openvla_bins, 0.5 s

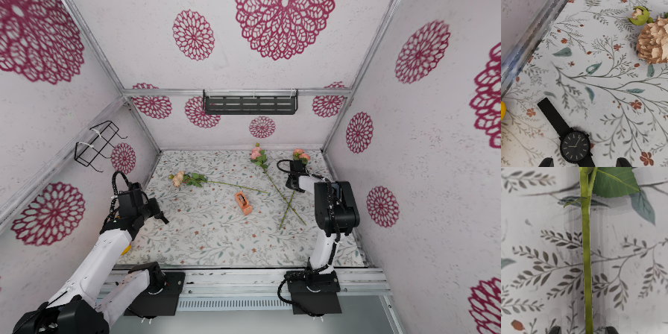R 256 103 915, 21 19 96, 91 33 -26, 31. L -451 170 725, -31 -5 95, 91 -31 28, 43. Camera 797, 0 -64 -77

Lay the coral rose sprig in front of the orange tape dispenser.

128 128 128 129 128 128 82 127 128 128 128 127 129 118
